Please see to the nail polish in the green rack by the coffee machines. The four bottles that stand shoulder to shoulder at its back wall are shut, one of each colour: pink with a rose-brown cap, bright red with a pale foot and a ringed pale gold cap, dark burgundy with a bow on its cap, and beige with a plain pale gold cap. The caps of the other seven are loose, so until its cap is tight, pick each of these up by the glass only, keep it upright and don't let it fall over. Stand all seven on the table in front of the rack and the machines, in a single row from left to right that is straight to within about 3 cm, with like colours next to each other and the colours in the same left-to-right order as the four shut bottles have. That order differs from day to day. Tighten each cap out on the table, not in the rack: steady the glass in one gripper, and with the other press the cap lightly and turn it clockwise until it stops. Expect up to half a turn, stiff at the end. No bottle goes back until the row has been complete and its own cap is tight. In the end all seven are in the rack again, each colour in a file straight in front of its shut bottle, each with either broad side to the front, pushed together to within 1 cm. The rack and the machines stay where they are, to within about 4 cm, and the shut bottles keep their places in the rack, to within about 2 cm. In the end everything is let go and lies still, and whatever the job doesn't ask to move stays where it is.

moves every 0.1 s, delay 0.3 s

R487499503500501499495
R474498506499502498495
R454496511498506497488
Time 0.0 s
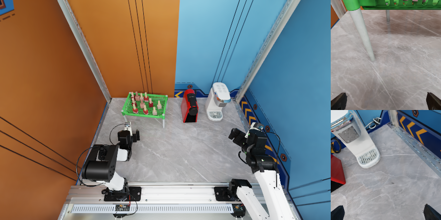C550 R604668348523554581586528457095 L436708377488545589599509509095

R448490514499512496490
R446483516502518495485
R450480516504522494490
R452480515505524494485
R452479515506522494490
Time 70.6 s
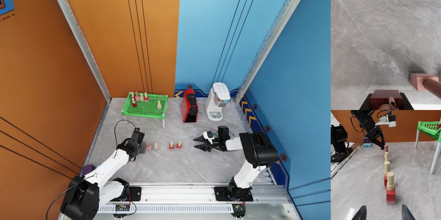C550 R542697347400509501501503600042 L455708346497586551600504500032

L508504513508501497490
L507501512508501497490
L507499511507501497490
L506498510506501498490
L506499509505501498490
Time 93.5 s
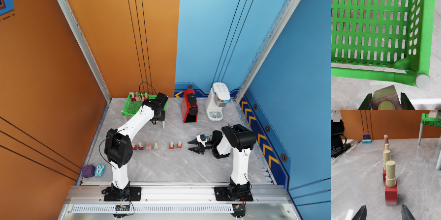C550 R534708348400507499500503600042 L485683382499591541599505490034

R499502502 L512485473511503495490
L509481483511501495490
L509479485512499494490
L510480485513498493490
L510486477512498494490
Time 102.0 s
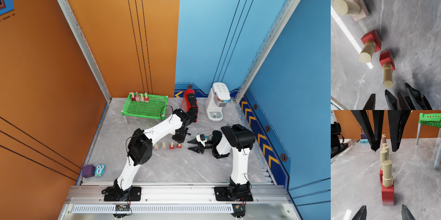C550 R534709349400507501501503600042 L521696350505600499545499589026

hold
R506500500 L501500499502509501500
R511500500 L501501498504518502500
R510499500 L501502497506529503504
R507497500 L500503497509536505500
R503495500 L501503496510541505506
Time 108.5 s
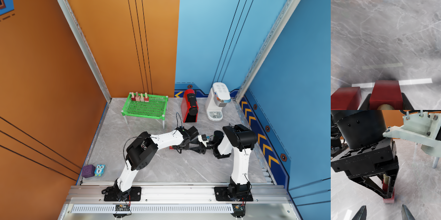C550 R536709349400507501501503600042 L522717350501597525599502489033

L499490494500492500490
L500494495500494500490
L502497497501496499490
L503499497501497499490
L503502497
L502505496
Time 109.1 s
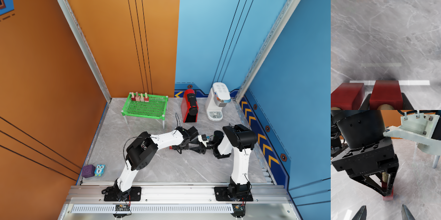C550 R536709349400507501501503600042 L521717349498597524600502497033

L501506496500499500490
L501506496
L501505496
L501506496
L501505496
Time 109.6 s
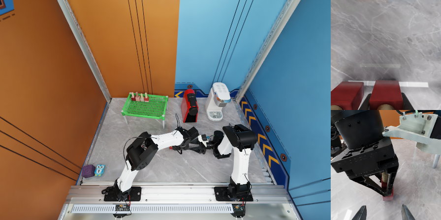C550 R536709349400507501501503600042 L521717349498597526600502500033

L502505495
L502506495
L502505495
L501505496
L501505496499501500514
L501505496499501500509
L501505496499500500508
L502502497
L503499498
L503499498
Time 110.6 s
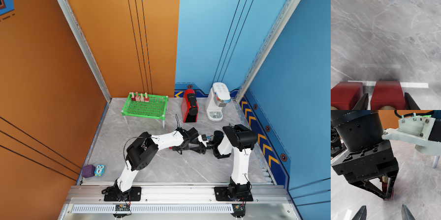C550 R536709349400507501501503600042 L521718349497597526600503501042

L502499498
L501486500
L501473500
L502452502
L501435502
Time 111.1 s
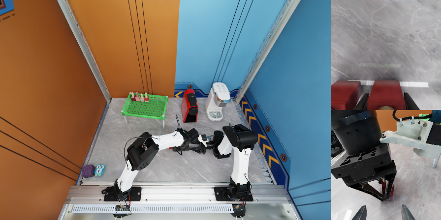C550 R536709349400507501501503600042 L521719348498597525600502500042

L498427500499495498500
L494425497497489498500
L489446495494477497495
L486469493491467496495
L483494492487460497494
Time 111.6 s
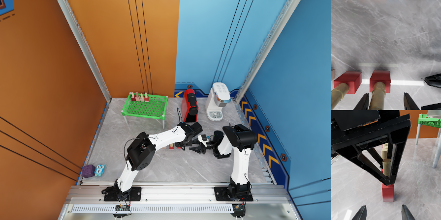C550 R536709349400507501501503600042 L525703350499597525600500502042

L484505494485456497500
L488507497486455495494
L490505497486454494500
L493501497487454493494
L495500499488454493500
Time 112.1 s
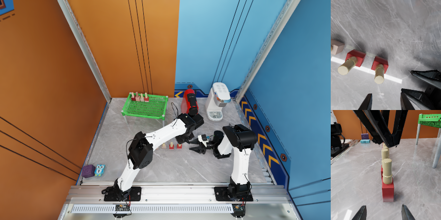C550 R536709349400507501501503600042 L524694350499599516591494541033

L495501498489460494500
L495501497490466495500
L496500497493478497500
L496500497495487499500
L495500498496493501500
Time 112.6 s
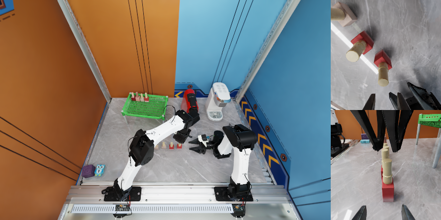C550 R536709349400507501501503600042 L523696351503600503558496582027

L494500498497496501500
L494500499497497501500
L494499499498498501500
L494499499
L495499499
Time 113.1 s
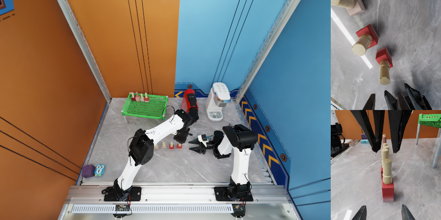C550 R536709349400507501501503600042 L523696350506600500546497589027

L497499499
L498499499
hold
hold
hold
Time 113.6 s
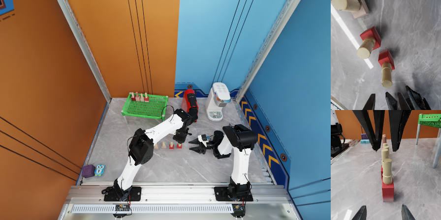C550 R536709349400507501501503600042 L522696350504600499544499590027

R494502501
R488505502500500499500
R482506504
R478505506
R478504508503500499500
R479503509503501499500
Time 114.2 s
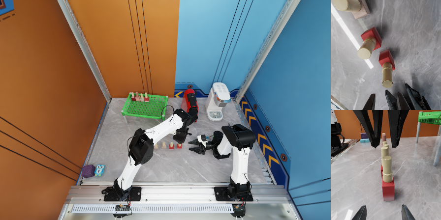C550 R535710349400508501501505600042 L522696350504600498544499590027

R481501508503502499500
R482501506
R484501505
R485500506
R489498506
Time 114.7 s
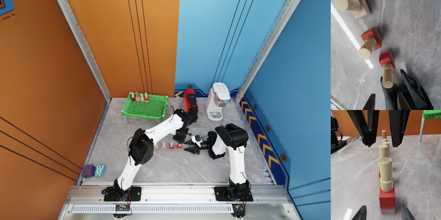C550 R527713349400509500500504600042 L522696350504600498544500590027

R493497505
R496497504
R497497503
R497497503
R497497503
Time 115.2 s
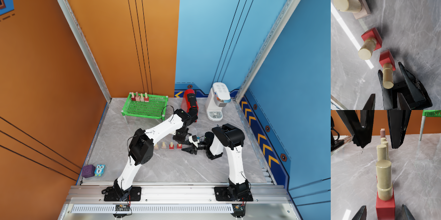C550 R523714350401510501501504600042 L522696350504600498544500590027

R497497502
R497498501
R499499500500499501485
R500500500500500501485
R500500500500500500492
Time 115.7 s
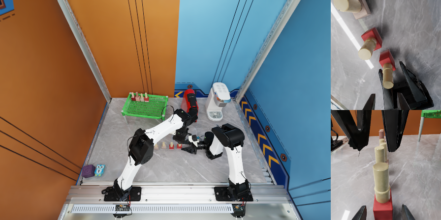C550 R523713351400510502502503600042 L522696350504600498544500590027

hold
hold
hold
R500499500500499500472
R500499500500500500472
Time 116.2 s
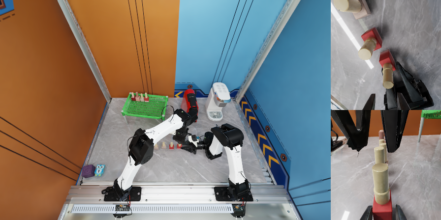C550 R522713351400509502502503600028 L522696350504600498544500590027

R500499500500500500480
R500499500500500500480
R500499500500500500480
hold
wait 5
L501503501500500502500
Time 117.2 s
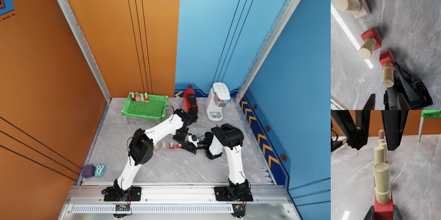C550 R522714351400509502502503600021 L522696350504600499544499590027

L501506501500500503500
L502508502500500504505
L503511502500500506505
L502511502499500506500
L500514500498500506500
L498522498498500506500
L498527497498500506500
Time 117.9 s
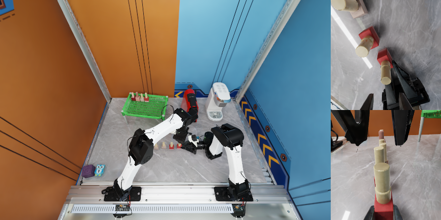C550 R522714351400509502502504600021 L522695351505600500544498590031

L498531498498500506500
L500530500499500504500
L502523501500500503500
L503519501500500503500
L503513501
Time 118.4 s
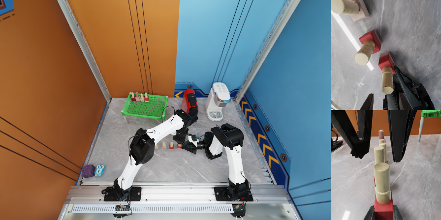C550 R522714351400509502502504600021 L522699351502600499544500590031

L502513501500500503500
L501513500499500504500
L501513500499500504495
L501512499499500504495
L501508499
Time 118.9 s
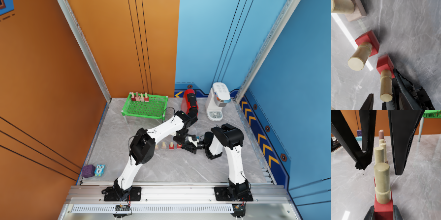C550 R522713351400509502502503600021 L522701351503600499544500590031

L501502500
L501498501
L500498500
L499500499500499500474
L498501498499500500474
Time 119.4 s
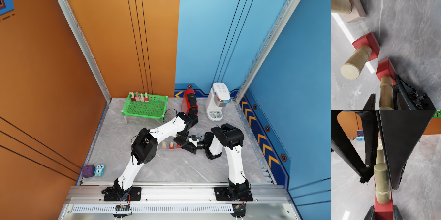C550 R522713351400509502502503600021 L522705351499600498544502590027

L499501500500500500486
L499501500500500500486
L499501499500500500486
L499504500
L499508499
L499507499500504500490
L499507499499508500490
L499507500499525500490
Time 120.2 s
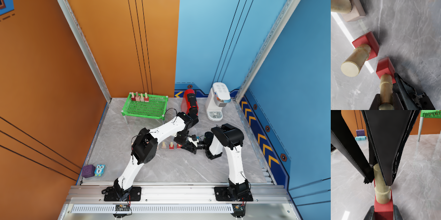C550 R523714351400510502502504600021 L522704351499600499544501590015

L499507499499542500490
L500505499499554500490
L500503498499561501490
L500503499499564501490
L500503499499565501490
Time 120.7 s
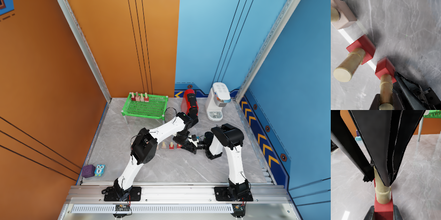C550 R523714351400510502502504600021 L522704351500600499563501578015

L500503500499566500490
L499503500499566499490
L499503500500567499490
L500500500500500500490
R500500498 L500500500500500500490
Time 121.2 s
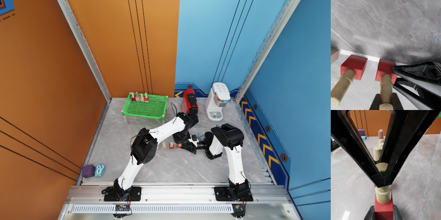C550 R523714351400510502503504600021 L522704350499600499599501517015

R500500498 L500500500500495500490
hold
hold
L501501500500506500490
L502502500500512500490
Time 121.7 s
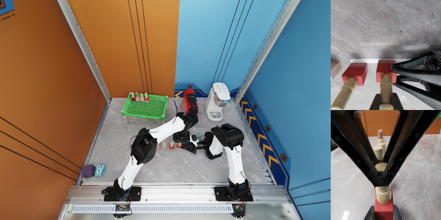C550 R523714351400510502503503600021 L522704350499600499600501498015

L502502500500516500490
L502502501500519500490
L501502501500521500490
L501502501500524500490
L501502501500526499490
L502502501500527499490
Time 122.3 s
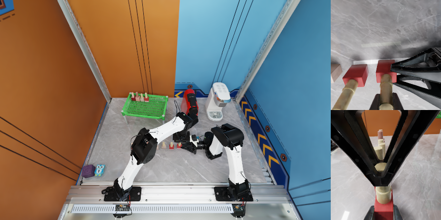C550 R523714351400510502503503600021 L522704350499600498600501491015

L502502500500522499490
L502502500500517499490
L502502500500513499514
L502502500500511499508
L502502500500509499506
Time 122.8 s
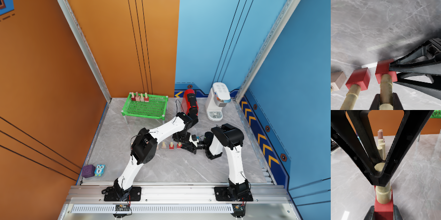C550 R523714351400510502503503600021 L522704350499600499596500471015

R500502504 L502500501500504499500
R500503506499504499490 L502500501
R500503506499504499490 L502500501
R500503506499504499490 L502500501
R500503505499503499522 L502498501500487496500
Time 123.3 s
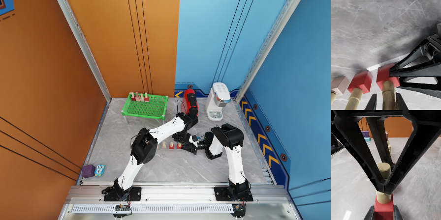C550 R522713349400508498498502600021 L522705350499600498591500460023

R500503504499502499522 L502496501499476493500
R500502502499501499519 L502495500498467493500
R501503501 L502489501499462492500
R507499500 L502486506517470492500
R514496500499500501500 L501486508534480495500
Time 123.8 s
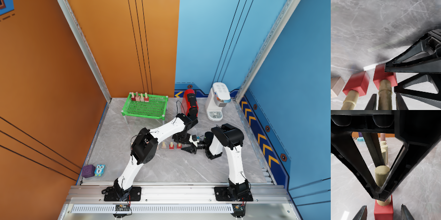C550 R522713351400509501501502600041 L522707349500600497595499469023

R519493498 L502484512548487497500
R523490497 L511480519557492497500
R516490494500497502500 L512480526553493496500
R508492493501496502500 L509478531547492495500
R503496491500496501500 L507476530534492493500
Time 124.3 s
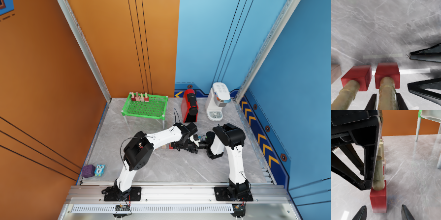C550 R526713352400509503504503600042 L519710345499598520600503491023

R502497492500497501500 L505473525523492492500
R502497493 L505472519515494492500
R502497493 L504474514511495493500
R501497495 L502477510508496494500
R500497497 L501479508507496495500
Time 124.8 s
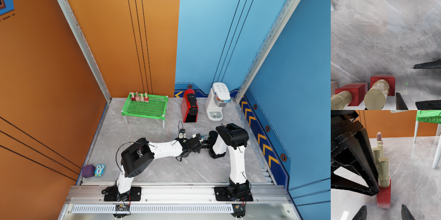C550 R529711352400508503503503600042 L521711349498583556600507494023

R500497499 L501482506505497496500
R500498500 L500489504503498497500
L500496502
hold
L500501500500500500477
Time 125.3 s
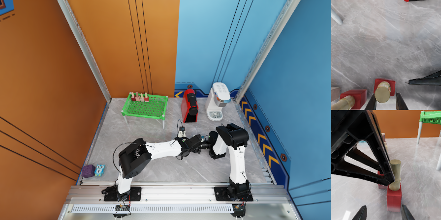C550 R529711350400507501501503600042 L522706352500579562600503497023

L500500500500500500477
L500501500500500500486
L500501500500501500486
L500501500500501500486
L500489502
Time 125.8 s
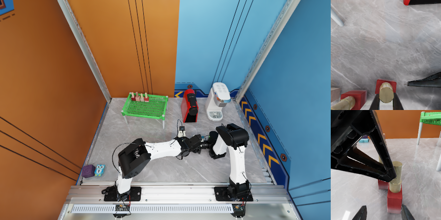C550 R529711350400507501501502600042 L522705352500578563600502498016

L499476503
L495455508
L491436513
L479429516499504501490
L468433514498506503490
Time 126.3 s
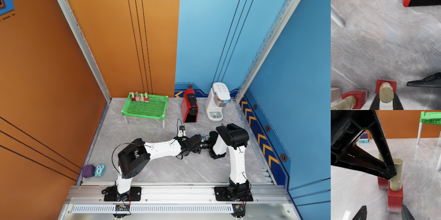C550 R529711350400507501501502600042 L523702353500577563600501498016

L460442513496508505490
L460447513495509506490
R492500500 L457457517495510506490
R483501499 L454465521495511505490
R475501500500501499500 L448482526495510505490
